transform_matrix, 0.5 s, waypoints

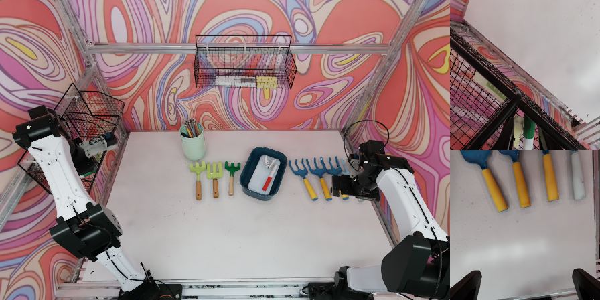R 278 -356 176, 22 -4 -97, -18 -98 0, 96. L 315 484 298, 33 4 -94, -77 -57 -29, 26. Camera -123 67 899, 64 -1 -77, -1 -100 0
right matrix: 0.959 -0.175 0.223 0.278 -0.171 -0.985 -0.039 -0.356 0.226 -0.001 -0.974 0.176; gripper: 0.096
left matrix: 0.553 -0.766 0.328 0.315 -0.818 -0.574 0.040 0.484 0.158 -0.291 -0.944 0.298; gripper: 0.026

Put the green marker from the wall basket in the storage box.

right matrix: 0.959 -0.171 0.227 0.277 -0.166 -0.985 -0.041 -0.355 0.230 0.002 -0.973 0.175
left matrix: 0.568 -0.769 0.293 0.311 -0.809 -0.586 0.030 0.488 0.149 -0.254 -0.956 0.283
